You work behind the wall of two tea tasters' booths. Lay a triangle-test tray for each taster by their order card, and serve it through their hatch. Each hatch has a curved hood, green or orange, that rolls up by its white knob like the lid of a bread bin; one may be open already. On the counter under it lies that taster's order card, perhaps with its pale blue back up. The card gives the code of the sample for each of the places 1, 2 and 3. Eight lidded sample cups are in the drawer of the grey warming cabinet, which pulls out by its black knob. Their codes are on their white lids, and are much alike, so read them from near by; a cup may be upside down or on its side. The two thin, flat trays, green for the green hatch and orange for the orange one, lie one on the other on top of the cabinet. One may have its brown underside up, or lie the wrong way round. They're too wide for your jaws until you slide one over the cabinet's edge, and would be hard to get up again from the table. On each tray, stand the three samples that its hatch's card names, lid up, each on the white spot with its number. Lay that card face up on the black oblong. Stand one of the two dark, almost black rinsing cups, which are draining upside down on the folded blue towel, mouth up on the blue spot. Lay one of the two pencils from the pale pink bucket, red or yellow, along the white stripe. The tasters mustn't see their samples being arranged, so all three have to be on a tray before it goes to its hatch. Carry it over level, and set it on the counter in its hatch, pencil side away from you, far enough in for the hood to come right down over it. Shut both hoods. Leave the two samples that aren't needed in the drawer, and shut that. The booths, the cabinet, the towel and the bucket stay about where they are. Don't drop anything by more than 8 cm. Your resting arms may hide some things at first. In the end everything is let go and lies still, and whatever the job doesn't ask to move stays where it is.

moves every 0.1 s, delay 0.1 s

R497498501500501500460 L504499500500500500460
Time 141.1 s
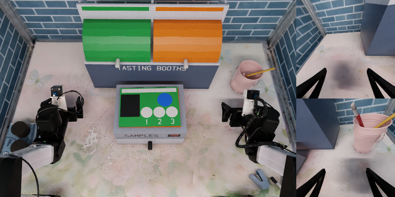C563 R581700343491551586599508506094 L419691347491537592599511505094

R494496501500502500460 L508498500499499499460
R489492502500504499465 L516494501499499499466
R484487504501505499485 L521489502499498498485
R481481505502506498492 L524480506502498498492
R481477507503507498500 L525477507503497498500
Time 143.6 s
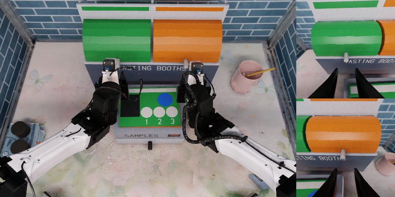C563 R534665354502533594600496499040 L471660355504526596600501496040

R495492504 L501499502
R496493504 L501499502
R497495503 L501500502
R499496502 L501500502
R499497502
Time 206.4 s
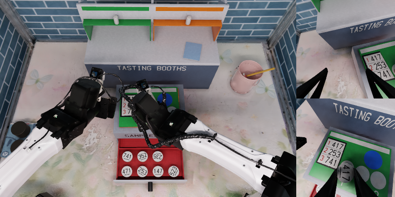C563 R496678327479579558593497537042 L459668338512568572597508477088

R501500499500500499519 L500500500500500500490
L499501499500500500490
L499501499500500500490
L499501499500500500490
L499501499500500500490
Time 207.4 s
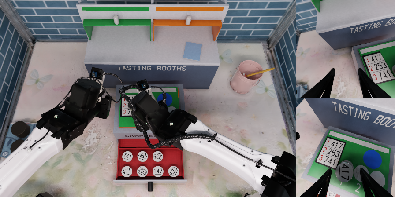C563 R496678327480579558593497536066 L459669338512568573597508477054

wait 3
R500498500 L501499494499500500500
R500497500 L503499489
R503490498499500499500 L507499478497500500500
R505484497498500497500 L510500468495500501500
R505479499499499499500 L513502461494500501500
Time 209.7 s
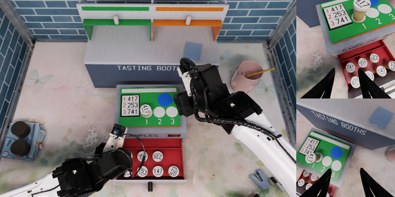C563 R527665333477582553591499541066 L476684297524574562593500464054

R499497491500495502500 L505512493500499500500
R499497492500496502500 L505515491
R499496493500497502500 L502514492
R499496493500497502500 L502512493
R499496493500497502500 L502510494500499501500
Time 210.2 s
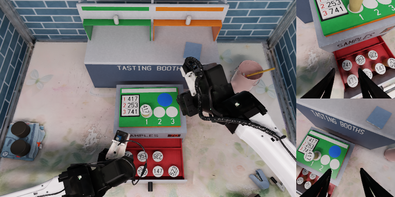C563 R529665332476582552590499543066 L478689294526574562593498464054

R499495494501497502500 L501510494
R498495494501497502500 L499511495499500503500
R498495494501497503500 L498511495499501504500
R499496495501498502500 L498509496500500504500
R499498497 L498507496500500503500
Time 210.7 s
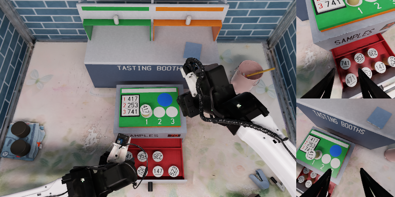C563 R529664331475581552590500544066 L479691292526575561593497464054

L498506497
L497505499
L497505499
L497505499500500503500
L498505499
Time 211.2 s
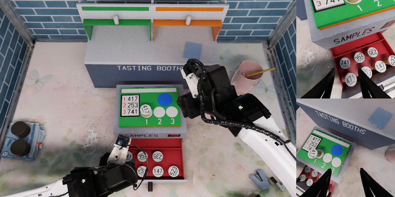C563 R529663331474581552589500545066 L479692291526575561593498464054

L498503499
L499502499
L499501500
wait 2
L501502503500500500494
L504504505501501499494
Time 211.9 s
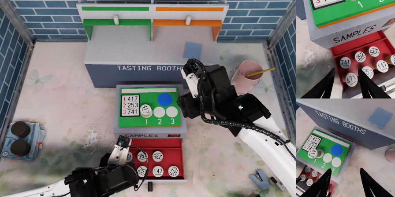C563 R529663331474581552589500545066 L479693291525575561593499463052

L505509508
L505510509
L505509510
L507505509500501497500
L508504508500501497500
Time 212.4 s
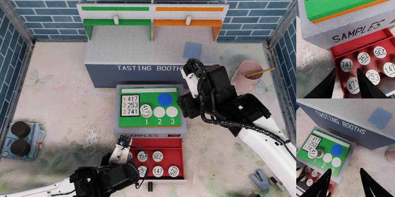C563 R529663331474581552589500545066 L478697293523575562593501464048

L508504507500502497500
L504506504499502498500
L502506503498501499500
L502504502
L504502501
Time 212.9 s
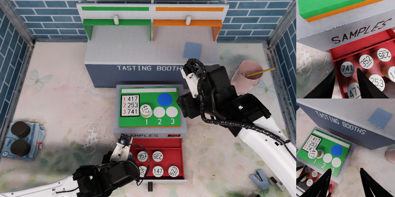C563 R529663331473581552589500545066 L478699295523575562594501465048

L504500501
L504500501
L504500501
L503500501
L503500500
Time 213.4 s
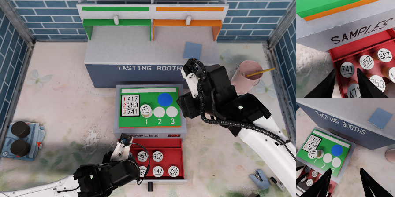C563 R529663331473581552589500545066 L479700295523575562593501465048

L503499500
hold
hold
hold
hold
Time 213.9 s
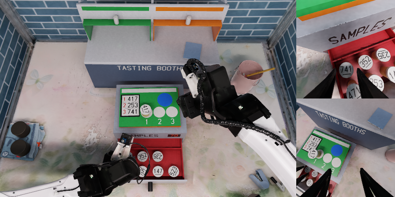C563 R529663331473581552589500545066 L479700295524576561593499463048

L501500501
hold
L502503501501500499500
L503505502
L502508501
L500510500
L499509500
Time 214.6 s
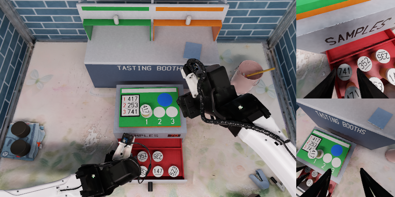C563 R529663331473581552589500545066 L481701296525575561593499463048

L497508499
L496509498500500501500
L496507498
L497505499
L498503499
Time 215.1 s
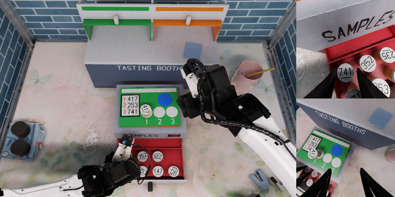C563 R529663331473581552589500545066 L480704295525575561593499463048

L498503499
L497503499
L497503499
L497503499
L498501500
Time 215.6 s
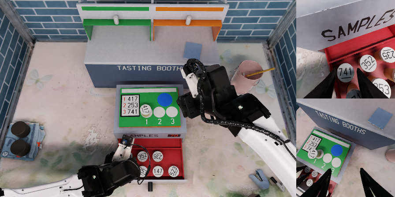C563 R529663331473581552589500545066 L480704295525576561593499463048

hold
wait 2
L500500500500500500495
L500500500500500500495
L500500500500500500490
L500500500500500500490
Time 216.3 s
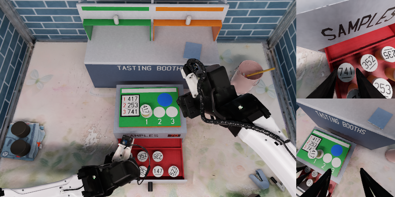C563 R529663331473581552589500545066 L480705295525576561593499463042

L500500500500500500490
L500500500500500500490
L500500500500500500495
L500500500500500500495
R503499499500499501500 L500500500500500500495
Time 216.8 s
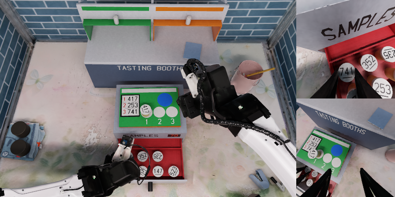C563 R529663331473581552589500545066 L480704295525576561593500463036

R507498497501497501500 L500500500500500500505
R515496494502495501500 L497496499500500502500
R520492490503494502500 L494493498499500503500
R526485486505493503500 L492481497498500505500
R529482483506492504500 L492469497498500506500
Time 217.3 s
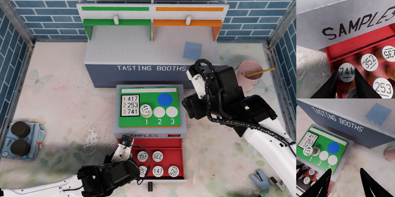C563 R534664330472581552589501546066 L479704295524576560593501463036

R527485482505492503500 L498456500499501503500
R524490481504492502500 L501451501499502502500
R519493481502492502500 L499455501499503503500
R517495482501492502500 L501459502498503503500
R516495483501493502500 L503462502498503502500
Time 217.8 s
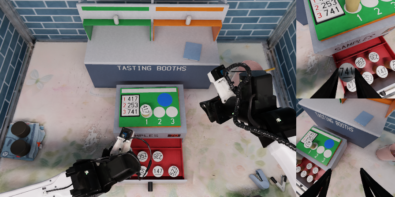C563 R546659326468576557587500549066 L480688296524576561593501462036

R515495483502493502500 L506462503499503501500
R514495482502494502500 L508462504499504500500
R509496485501495501500 L509470505499504500500
R503497488500496501500 L509478505498504501500
R499499490499496501500 L514483507498504501500
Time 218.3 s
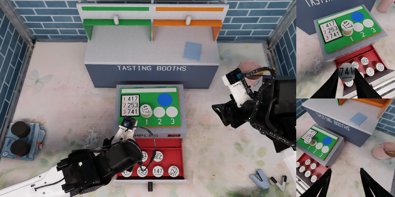C563 R554657324465574558586500552066 L484674300526575561592500460036

R499499491 L519482511498505501500
R499498492 L525480516499505500500
R499498493 L528479519500505499500
R499498493 L531483521500505498500
R499498493500499501500 L532486522500505498500
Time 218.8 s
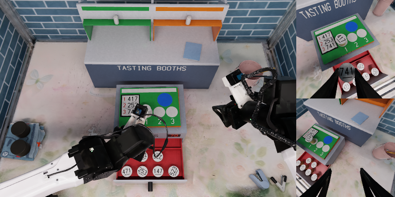C563 R554657323464574557585500553066 L492668306527576559590502457036

R499497494 L534488525500505498500
R499498496 L538488527500505497500
R499500497 L529488519501504497500
L530489519501504496500
L530490519501504497500
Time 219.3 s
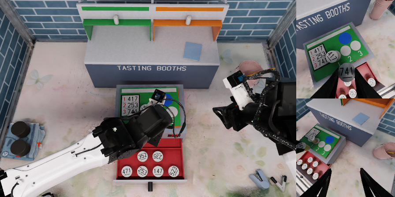C563 R554656321463573557584500554066 L503668315528577558589503454036

L527489518501503497500
L525492517500503497500
L522492514500503497500
L522491515500502497500
L520493513500502498500
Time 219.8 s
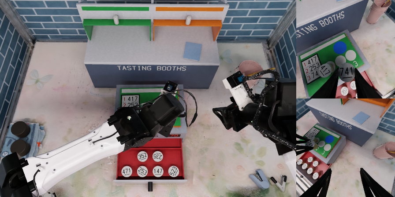C563 R554657321463574557584501554066 L512667322530576558588502452036

L515494508
L512495505
L510495504
L510495505
L510496506
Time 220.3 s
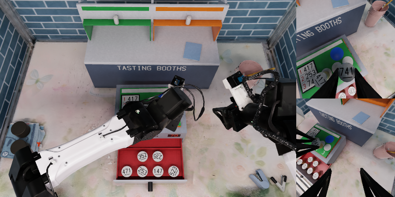C563 R554657321463574557584501554067 L517666326531576558587502451036

L509496505
L509496504
L508495503500502498500
L507495502
L506495501
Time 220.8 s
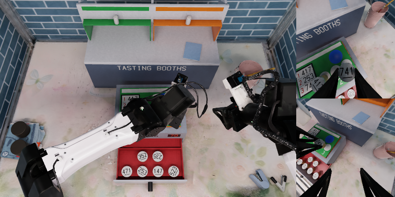C563 R554657321463574557584501554067 L519666327531576558587502451036

L506495501
L506495501
L506495501
L505495501
L504496501
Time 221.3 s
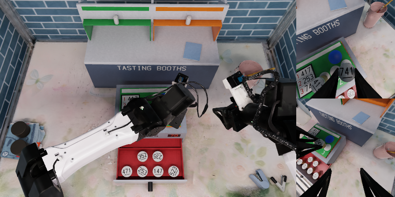C563 R554657321463574557584501554067 L519666327532576557587501450036

L502498501
hold
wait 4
L501501502
L502504503501500499500
L502511503
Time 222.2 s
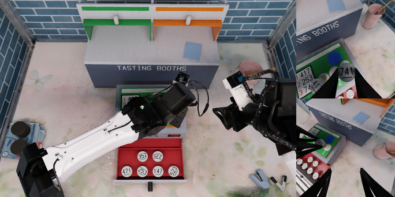C563 R554657321463574557584501554067 L520665328533575557586500450036

L501517503
L499521501500500500500
L497521499
L498518499
L498515498
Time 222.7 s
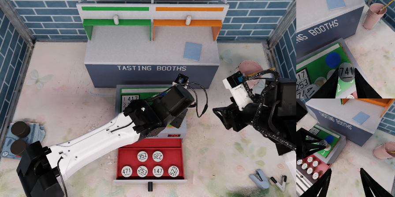C563 R554657321463574557584501554067 L521670329534574558586499450036

L498513498
L497511498499500501500
L496511497
L495512496498500502500
L495512496498500502500
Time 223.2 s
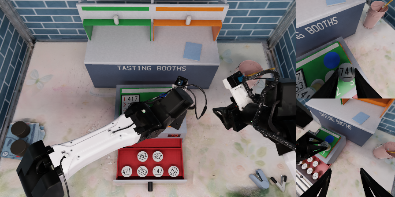C563 R554657321463573557584501554067 L521672329535574558586499450036

L495510496498500502500
L495509497
L495509497
L495508496
L495509496
L496507497
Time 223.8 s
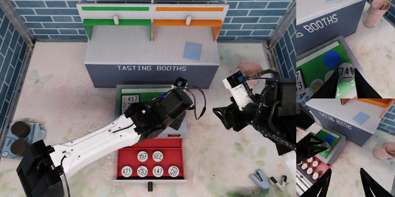C563 R554657321463573557584501554067 L520674329534575557586499450036

L498502498
L499501498
L499501498
L499501498
L498501498
L498501498
L498501498
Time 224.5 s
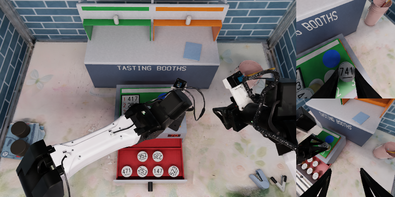C563 R554657321463573557584501554067 L520675329534575557586499450036

L499501498
L499501498
L499501499
L499501499
L499501498
L499501498
L499501499
L499501499
L499501499
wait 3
R500500500500500500495 L499500499499500501531
R500500500500500500495 L499500499499500501531
R500500500500500500490 L501498501500500500518
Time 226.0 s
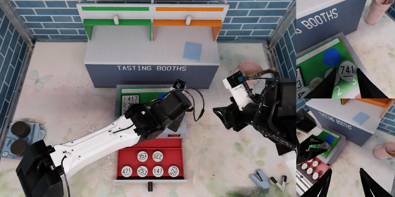C563 R554657321463573557584501554064 L519676328532577556586501450057

R500500500500500500490 L506494504502500497500
R500500500500500500490 L507492505503500496500
R500500500500500500493 L507492505503500496500
L507492505503500496500
L506493505503500497500
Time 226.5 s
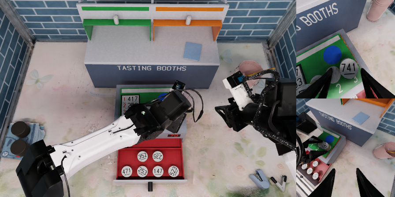C563 R554657321463573557584501554048 L518677327531577555586501450066

L505495504502500498500
L502498502
hold
R498502499499503500500 L499501499
R495505497498505499500 L498500499
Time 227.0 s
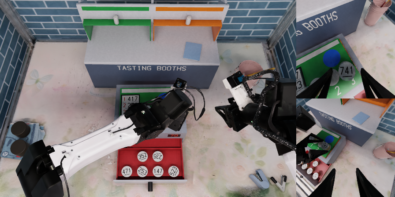C563 R554657321463573557584500554048 L520675328534575557586500450066

R489510493496509499500 L495494497498499503500
R485513490494513499500 L493487496497499504500
R481516487493516499500 L490484498498500503500
R481517486493518499500 L487489499498501503500
R481519485493518499500 L477495500497502503500
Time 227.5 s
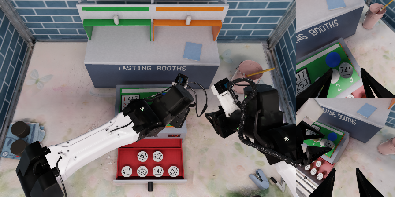C563 R545661316468578554587502548048 L520669329534574557586499450066

R481519485493519499500 L469491502497503502500
R480519485493519499500 L461487503498503501500
R479519484493518499500 L457486501498504501500
R479523484491518498500 L457489498498505502500
R479525482490518497500 L457493498497505502500
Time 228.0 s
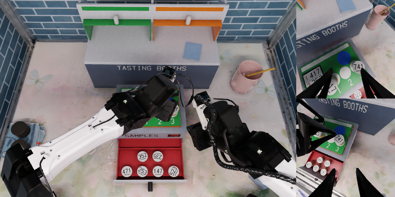C563 R532668308475582551592505538048 L510665333535575556586498449066

R479526481490516496500 L457496497496505503500
R479524480491515496500 L457497496496505502500
R486516486494513496500 L466498494497504502500
R484514486494512496500 L466498493497504502500
R480512486495512496500 L465497494496505502500
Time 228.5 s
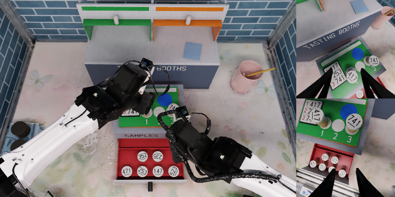C563 R521678299483589542596506527048 L495661336536575556586497448066

R482509488496510497500 L468499494496504502500
R482512486495510496500 L465498494496503502500
R481513485495510495500 L465498492497504502500
R483511488496509495500 L469499492496504501500
R483512486495510495500 L477500492497503501500
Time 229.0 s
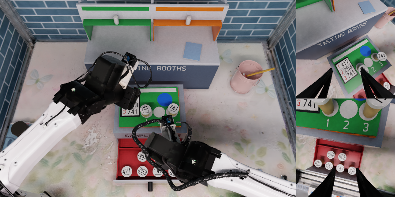C563 R510684292488593536598505520048 L483658339536575555585497448066

R486512486494512496500 L488502490497503501500
R481514483494513495500 L494504489497503501500
R480516481493511495500 L494504489497502501500
R485514484494510494500 L493504490497502501500
R489512487495509495500 L493504490497501501500
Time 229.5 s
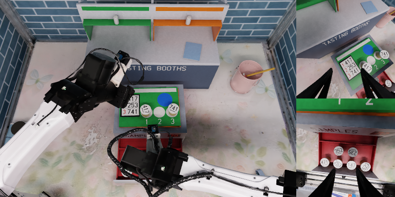C563 R500690286493595530599504510048 L480657339537575554585497447066

R492509489496507495500 L493504491498501501500
R494509489496506495500 L494504491
R496508490496505494500 L495503492
R497507492496504494500 L497501495
R498506493497503494500 L499502498
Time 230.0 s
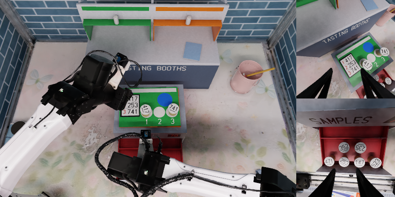C563 R495693282496597526600504503048 L478657337537576553584496447066

R500506493497503494500 L499502499
R501506493498502494500
R501506494498502494500
R501506495498501494500
R502505496499501494500
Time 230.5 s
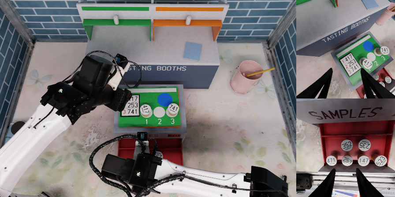C563 R492695281497597524600503501048 L478658337537577552584496446066

R504504497499500494500
R506503497499500495500
R506502498499500495500
R506502498499500495500
R506502498499500495500
R505502499500500495500
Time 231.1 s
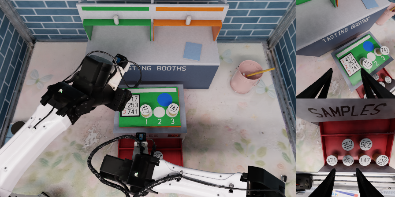C563 R491695280498597523600502501048 L478658337537577552584496446066

R504502499500500496500
R503501499
R502500500
hold
hold
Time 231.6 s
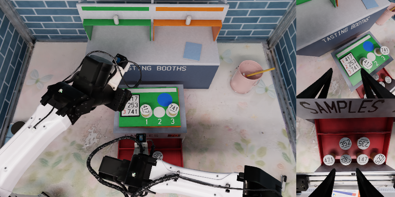C563 R493696280502598522600498501048 L478658337537577552584496446066

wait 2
R498503503
R496506504501500502500
R496511504
R496514505
R500517505
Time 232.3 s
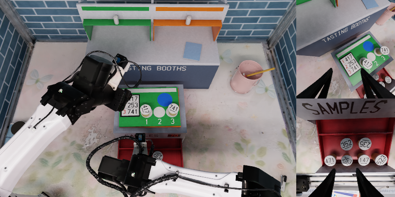C563 R492697280500597523600499501048 L478658337537577552584496446066

R501517504
R501516504
R500514505
R503514505500500499500
R505513504
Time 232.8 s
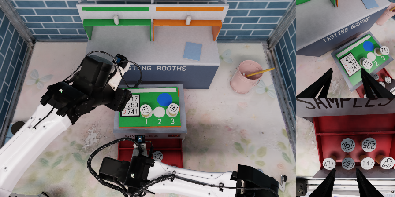C563 R491701280500597523600500501048 L478658337537577552584496446066

R506510503
R505508503
R503506503
R503506503
R504506503
R504506503
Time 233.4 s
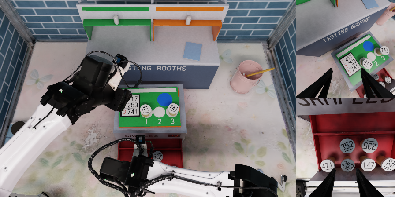C563 R492702280500597523600499500048 L478658337537577552584496446066

R503504503
R501502502
hold
hold
hold
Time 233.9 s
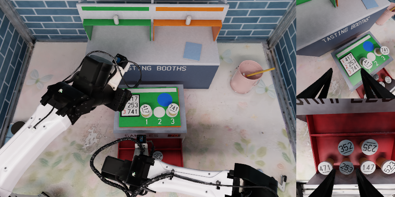C563 R492704281501597523600499501048 L478658337537577552584496446066

hold
R500501500
R499502500
R499505501
R498507501
R498510501
R499511500
R499510500
